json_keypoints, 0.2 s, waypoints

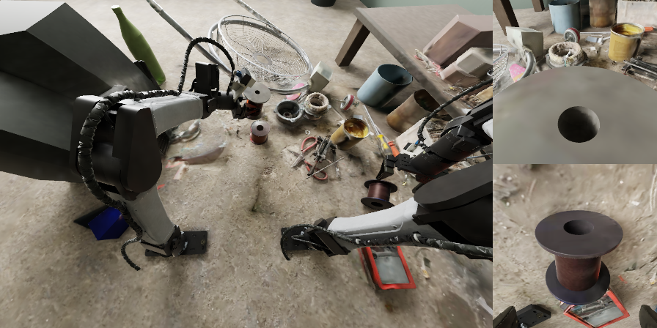R 151 -488 131, -26 -4 -96, -50 -85 17, 93. L 465 -51 173, 24 -92 -30, -97 -22 -8, 64. Camera 46 -2 551, 41 -2 -91, -3 -100 1
{"right": {"points": [182.6, -483.3, 246.4, 179.1, -439.9, 121.3, 122.5, -535.4, 140.4]}, "left": {"points": [436.6, 60.2, 209.5, 424.3, -59.9, 169.9, 505.5, -41.5, 177.0]}}

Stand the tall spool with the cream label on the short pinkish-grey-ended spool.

{"right": {"points": [182.3, -482.7, 246.3, 179.1, -440.2, 120.8, 122.2, -535.5, 140.6]}, "left": {"points": [433.3, 48.0, 175.2, 422.2, -69.9, 146.2, 464.6, -66.2, 146.1]}}
